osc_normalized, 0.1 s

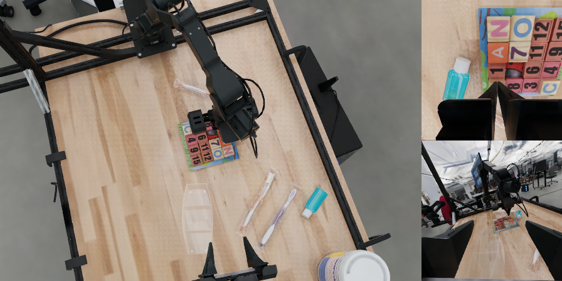R 26 -216 185, 11 99 -1, 95 -11 -28, 80. L 118 117 37, -2 3 -100, -100 2 2, 0. Camera -28 -254 1156, 9 28 -96, 96 -29 0

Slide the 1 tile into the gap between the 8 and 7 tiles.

[0.000, 0.000, 0.000, 0.000, 0.000, 0.000, -1.00, 0.042, -0.033, -0.017, 0.000, 0.000, 0.000, 1.00]
